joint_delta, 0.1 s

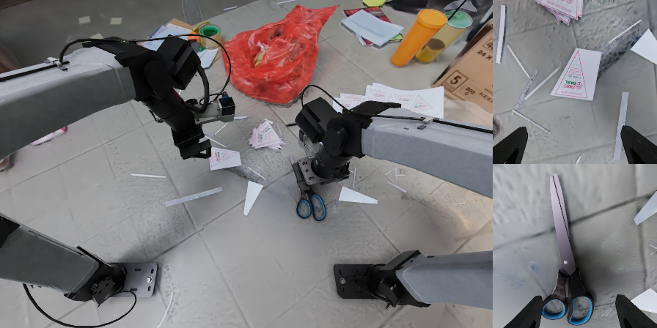R joints 30 94 58 -54 0 15, 235 -177 48, -1 -1 -100, 25 -97 1, 70. L joints -27 104 84 -60 11 43, 319 111 115, 6 -24 -97, -94 -33 2, 92. Camera 51 -6 552, 42 1 -91, 0 -100 -1

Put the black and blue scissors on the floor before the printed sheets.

R507505493508495509499 L475554527525513577500
